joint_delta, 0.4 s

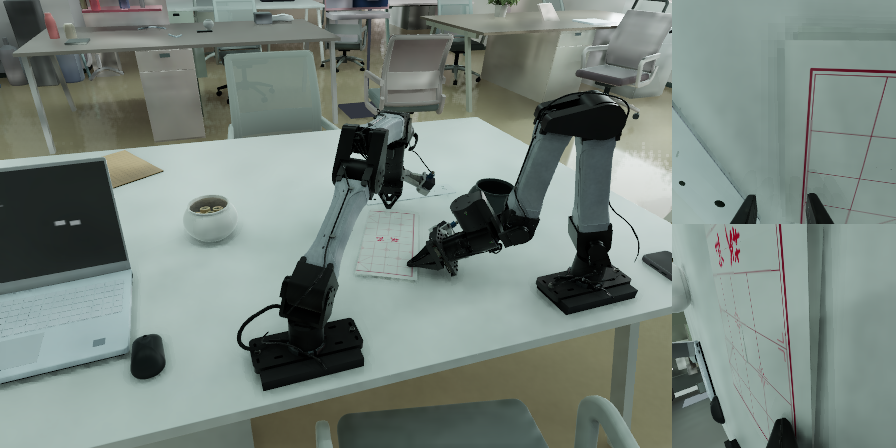R joints 63 104 19 50 4 93, 177 13 14, 43 71 -55, -30 -47 -83, 0. L joints -40 154 146 -72 -3 78, 431 -36 35, 17 -8 -98, -87 45 -19, 31. Camera -555 434 631, 81 -26 -53, -30 -95 1

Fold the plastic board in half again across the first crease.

R499493505470500499500 L499510482530498499499
